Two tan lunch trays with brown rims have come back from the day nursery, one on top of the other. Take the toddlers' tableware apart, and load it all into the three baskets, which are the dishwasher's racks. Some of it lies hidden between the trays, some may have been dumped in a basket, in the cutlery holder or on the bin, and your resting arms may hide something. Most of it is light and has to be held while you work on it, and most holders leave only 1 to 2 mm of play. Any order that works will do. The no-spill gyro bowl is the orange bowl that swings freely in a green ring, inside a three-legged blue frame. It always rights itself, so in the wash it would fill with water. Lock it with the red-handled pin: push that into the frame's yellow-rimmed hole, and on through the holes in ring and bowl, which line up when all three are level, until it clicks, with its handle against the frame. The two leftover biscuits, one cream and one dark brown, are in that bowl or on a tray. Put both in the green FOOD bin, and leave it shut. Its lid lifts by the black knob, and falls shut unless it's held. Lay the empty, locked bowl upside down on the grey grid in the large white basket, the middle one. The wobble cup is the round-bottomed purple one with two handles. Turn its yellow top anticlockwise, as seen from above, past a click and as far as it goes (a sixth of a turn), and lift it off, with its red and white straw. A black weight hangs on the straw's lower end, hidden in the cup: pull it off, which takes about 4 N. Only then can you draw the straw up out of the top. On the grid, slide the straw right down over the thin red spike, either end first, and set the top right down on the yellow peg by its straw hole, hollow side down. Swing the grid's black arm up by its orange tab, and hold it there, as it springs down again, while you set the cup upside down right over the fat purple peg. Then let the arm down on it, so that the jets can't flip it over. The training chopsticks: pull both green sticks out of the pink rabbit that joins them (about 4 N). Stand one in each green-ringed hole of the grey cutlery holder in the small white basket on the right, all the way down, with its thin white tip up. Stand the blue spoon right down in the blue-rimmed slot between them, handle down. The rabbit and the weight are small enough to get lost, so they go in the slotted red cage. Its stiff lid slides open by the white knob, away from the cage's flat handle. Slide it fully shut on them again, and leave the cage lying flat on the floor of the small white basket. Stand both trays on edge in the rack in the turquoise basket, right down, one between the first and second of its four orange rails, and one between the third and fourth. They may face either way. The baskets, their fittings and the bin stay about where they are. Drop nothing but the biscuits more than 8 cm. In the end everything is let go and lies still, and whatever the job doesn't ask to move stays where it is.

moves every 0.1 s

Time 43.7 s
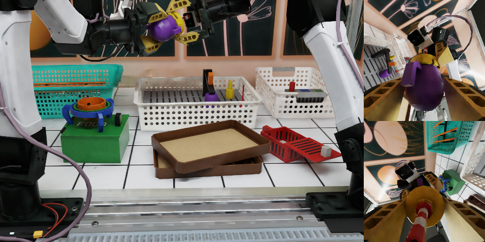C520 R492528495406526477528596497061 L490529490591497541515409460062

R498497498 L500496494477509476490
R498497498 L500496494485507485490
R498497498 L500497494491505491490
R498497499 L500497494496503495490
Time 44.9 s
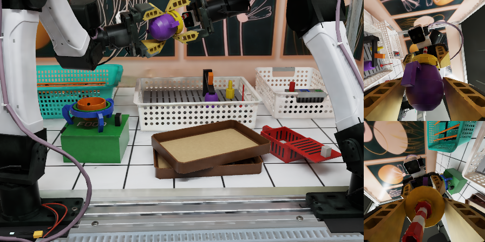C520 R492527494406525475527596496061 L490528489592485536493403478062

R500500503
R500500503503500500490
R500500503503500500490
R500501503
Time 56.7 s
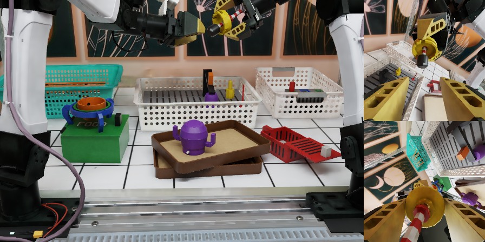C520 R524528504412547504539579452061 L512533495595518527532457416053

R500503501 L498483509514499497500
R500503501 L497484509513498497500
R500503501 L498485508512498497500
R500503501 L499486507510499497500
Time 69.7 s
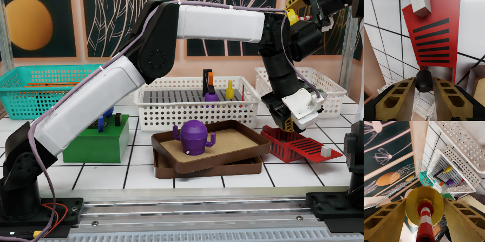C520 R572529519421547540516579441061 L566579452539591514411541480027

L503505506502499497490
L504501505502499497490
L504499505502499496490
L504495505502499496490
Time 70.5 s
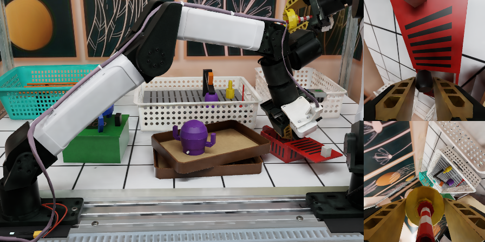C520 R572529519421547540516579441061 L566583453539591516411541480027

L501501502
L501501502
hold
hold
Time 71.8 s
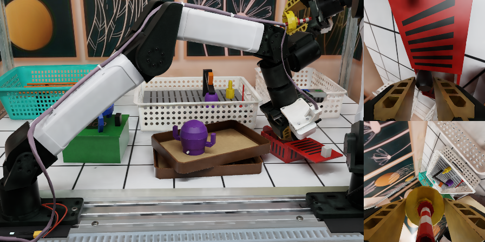C520 R571530519421547540517579440061 L566585453539591516411542480029

R435502477515486484490 L502488499501500497507
R423485470524482481490 L504477500502500495500
R424475468531481482490 L504468500502500494500
R430473472535482484490 L505463501503500493500
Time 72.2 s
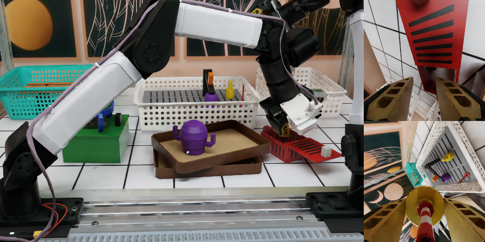C520 R543537508422557527542579456061 L567581453541590517413544480037

R445481479531486488490 L495458504496492491500
R458486486526490491490 L485454507488485489500
R480484497520496494490 L466454514476472488509
R494480503516499497490 L452457520467462488509
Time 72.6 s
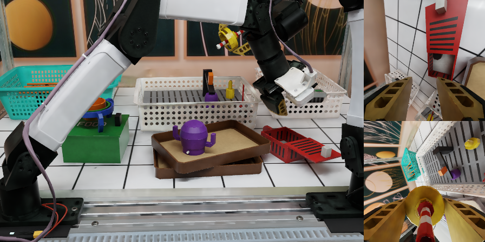C520 R528539501423559525553580474061 L564568455549586515420551469040

R503477505513501499490 L443463521462456489514
R503477502511501500490 L441467518459454490510
R503477500510500500490 L443470514457454489514
R503478499509500500490 L445470513457454488510
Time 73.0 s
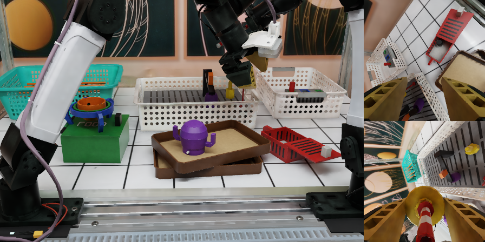C520 R528538502424559528554581477061 L545555466556582510451542423059

R502479499508500500490 L445469517457453486514
R501485501506500500490 L446467521459453484510
R501494502 L452462532462456478510
R500499503 L459458542465459473506
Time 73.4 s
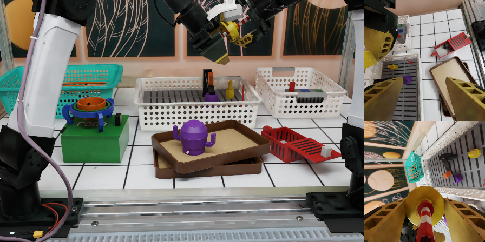C520 R529533502424557532554582483061 L526543476564576511500515401075

R500500502 L480457554475475466500
L499457562486488461500
L515466551497501465500
L524478541503509472500
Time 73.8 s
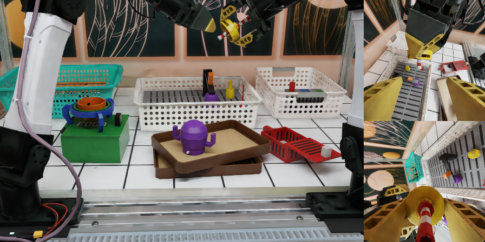C520 R529533502424557532554582483061 L518529496584551518524494403077

L522494523502510483500
L517500513501507490500
L511501507500504494500
L508501508500502496500
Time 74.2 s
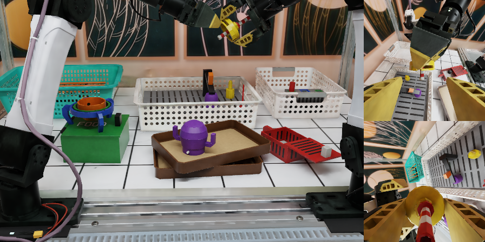C520 R529533502424557532554582483061 L521527498590542513517494402077

L507504508499501497500
L506506508
R500502501 L505507508
R500502501 L503508506
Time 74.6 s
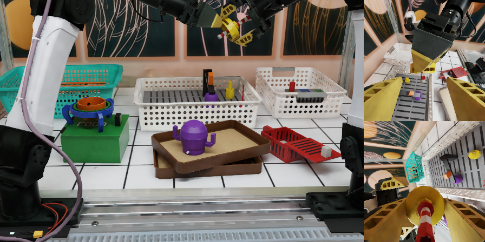C520 R529532502424556532554582484061 L523528499591540512516493401077

R500502501 L501505504
R500502501
R500502500 L500498500
R500503500
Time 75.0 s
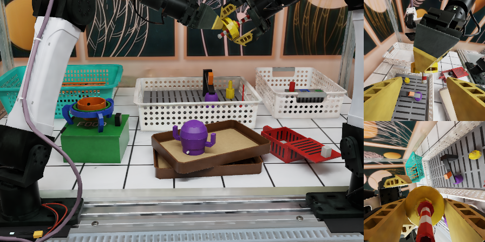C520 R529532502424556533554582484061 L523528500591540512516492402077

R500503500
R500503500
R500503500
R500503500
R500502500
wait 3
L508503500
L515505501
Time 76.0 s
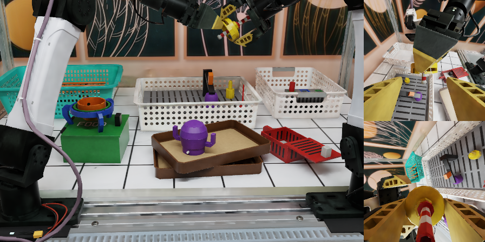C520 R529532502424557532554582484061 L523528500591540512516492402077

L519507502
L521510503
L520511502
L517510502
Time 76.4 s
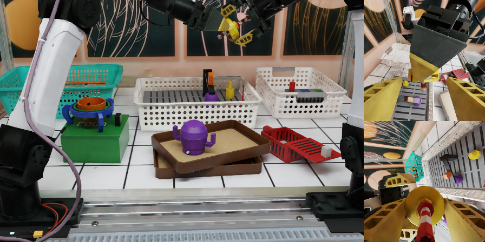C520 R529532502424557532554582484061 L527530500591539510515491402077

L513507503
L512506504
L513507504
L514509503
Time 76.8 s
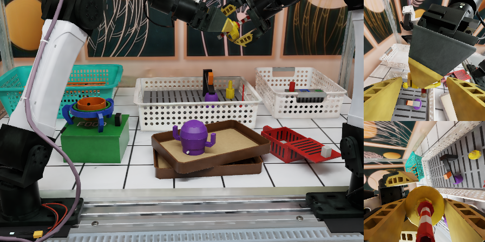C520 R529532502424557532554582484061 L530530501592539511515492402077

L514510502
L512508502
L509506502
L507505502
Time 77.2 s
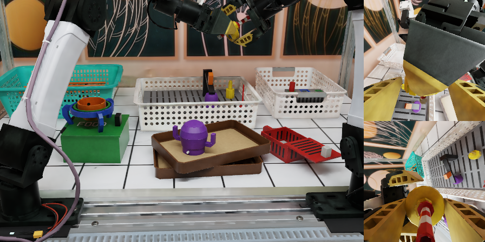C520 R529532502424557532554582484061 L531532501591539511515491402077

L506504502
L506505502
L506505502
L505505501
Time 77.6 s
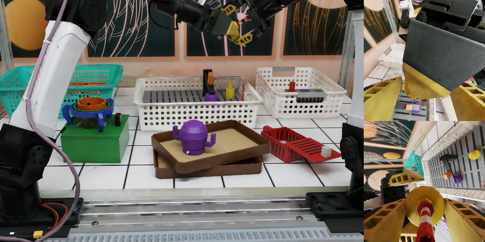C520 R529532502424557532554582484061 L532532501591539511516492402077

L503503501
L501502501
hold
hold
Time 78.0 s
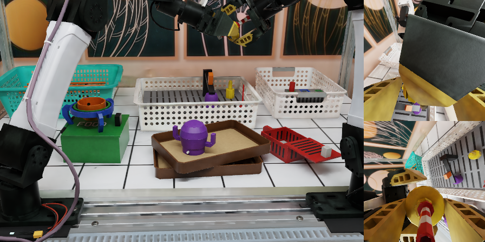C520 R529532502424557532554582484061 L533533501591540512517493402077

hold
hold
L500500500499501500471
L500500500499501500471
L500500499499501500485
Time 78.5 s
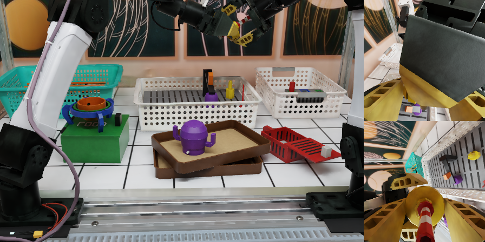C520 R529533503424557533554582483061 L533533502591540512516493402062

L498500499499501500488
L498500498499500500488
L498500498499500500488
L499500498
L498500498
L499500498
L499500498
L499500498
L499500498
L499500498
L500500498
L500500498
L499500498
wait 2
R500498501 L500498499
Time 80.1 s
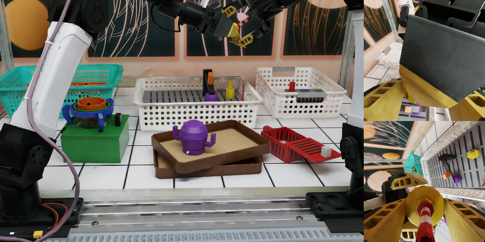C520 R529533502424557532554582482061 L533534501591540511516491402061

R500498501 L500497499
R500498501 L499497499
R499497500 L499497500
R500498501 L499497500
R500498501 L500497499
R500498501 L500498499
R499498500 L499498499
R499498500 L499498500
R500498501 L499498500
R500498501 L500498499
R500498501501500500514 L500498499
R500498501501500500513 L500498500
R508494502501500500510 L499498500
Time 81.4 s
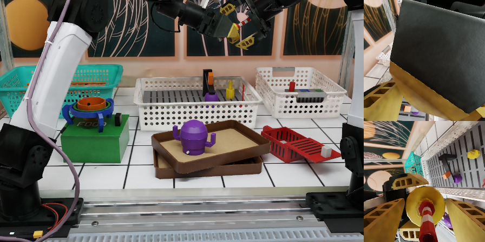C520 R529533502424557532554582483073 L533534501591540511516491402061

R514491503 L500496501
R518489503 L500496501
R516494501 L501496500
R518494501496501500500 L500497501
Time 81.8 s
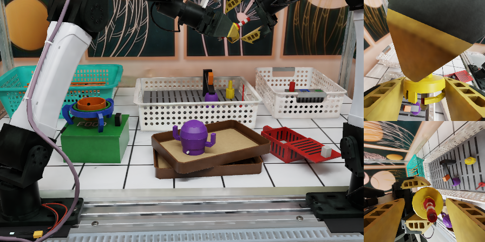C520 R533529504424555535554583486073 L533534501591540511516491402061

R521492502496501500500 L500498501
R518495502495501500460 L500497501
R512501499495500499460 L501498501
R504507495494500499471 L500498501
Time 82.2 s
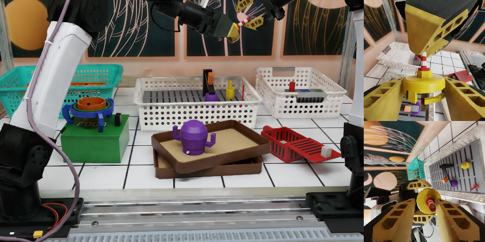C520 R538525506424555536554583487032 L533534501591540511516491402061

R502509494494500500492 L500498501
R502507495494500500500 L500498501
R502507496494500500500 L501498500
R502506497495500500500 L501498501
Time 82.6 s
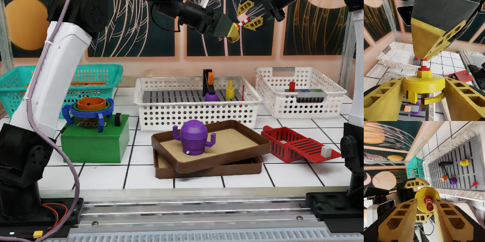C520 R538526505424556534554583485026 L533534501591540511516491402061

R502504499497501500500 L500498501
R502500500 L500498501
R502498500 L500498501
R501498500 L501498500
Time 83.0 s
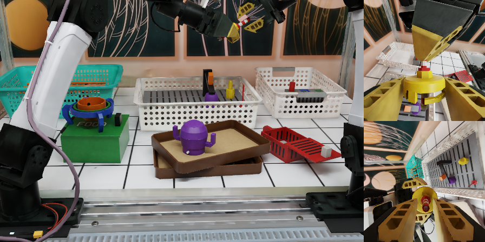C520 R538528505424557532554582483026 L533534501591540511516491402061

L501498500
L500498501
L500498501
hold
hold
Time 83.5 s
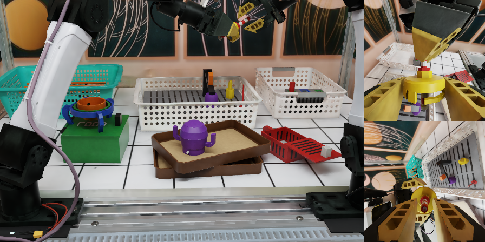C520 R538528505424557532554582483026 L533533501591540511516491402061

hold
R500499500500500500480
R500499500501500500480
R500499500501500500491
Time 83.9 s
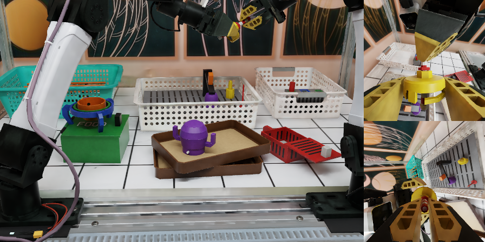C520 R538528505424557533554582482009 L533533501591540511516491402061

hold
R507495500
R514491501500499500500
R521486502
R523485503
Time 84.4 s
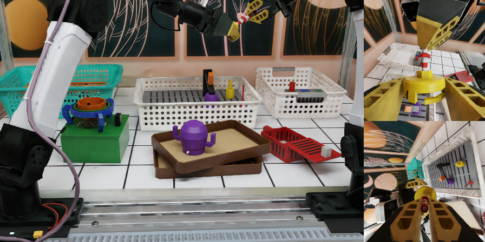C520 R542524505425556535554582483009 L533533501591540512516491402061

R521492502498497500500
R519495502497497500500 L500503500
R520494503498497500500 L499504500
R520493504498497500500 L500504499
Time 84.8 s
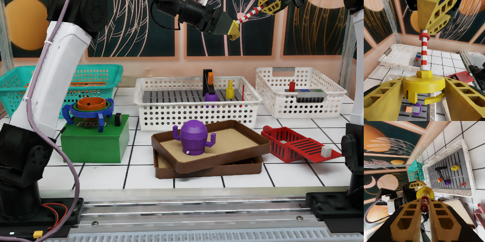C520 R551518508426556536554582483009 L533532501591539512516492402061

R512499501497497501500 L500504499
R505507498496497501500 L500504499
R499512496495497501500 L499504500
R498511498496497500500 L499504500
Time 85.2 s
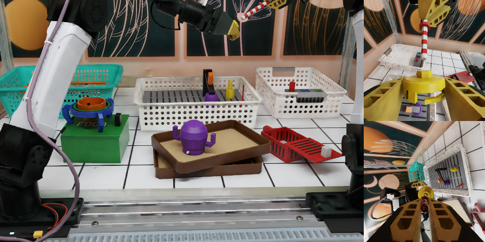C520 R553516508425556536554583484009 L533532501591539512516492402061

R498511499496497500500 L500504499
R499511499496498500500 L500504499
R499508501497498500500 L500504499
R499504500 L500503499
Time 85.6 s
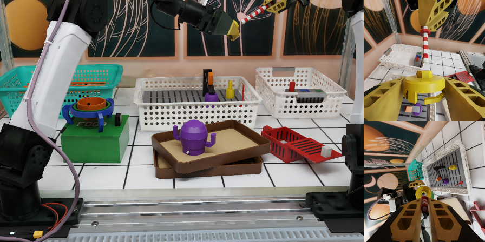C520 R553519508425557533554582482009 L533532501591539512516492402061

L500503499
L500503500
L500503500
L500502500
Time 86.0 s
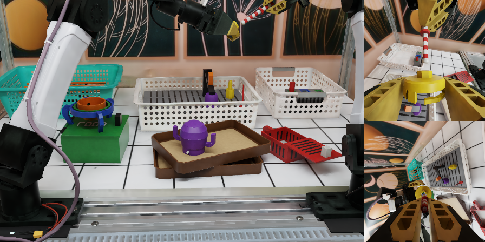C520 R553519507425557532555582482009 L533532501591540512516492402061

L500502500
L500502500
hold
L500502500
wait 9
R495507498510491492500 L475501499500501500490
R490514496519481483500 L450501499
R487522495527472475500 L439496498
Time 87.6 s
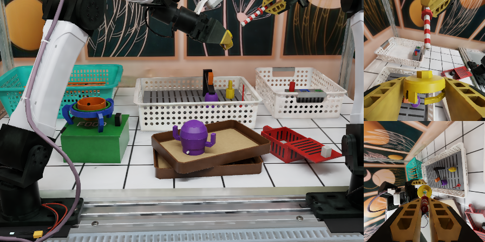C520 R551519507425559531561579496009 L526539501590543510517488402061

R485528493531466470500 L437481499504500497490
R487531493531462468500 L463474494506502496490
R490534493531461467500 L487477488505504496490
R492535494530459467500 L501483488503505497490
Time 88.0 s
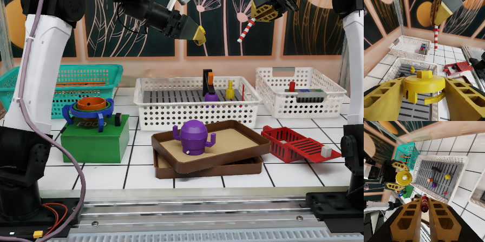C520 R545526505432569525572555543009 L512536503590542515520492402061

R493534492530457468500 L503489490501504498490
R493534492528455469500 L503490491500504498490
R494533493527454470500 L503490491500503498490
R495534494523458473500 L503490492500503498490
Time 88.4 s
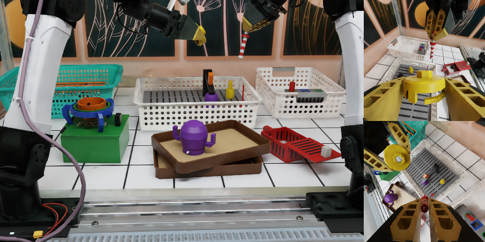C520 R540533502442580518553520582009 L512536502590541513518491402061

R496534495520463476500 L502490495
R500536496513475483500 L501491496
R504541497506486488500 L500492499
R506529500504493492500 L500493500
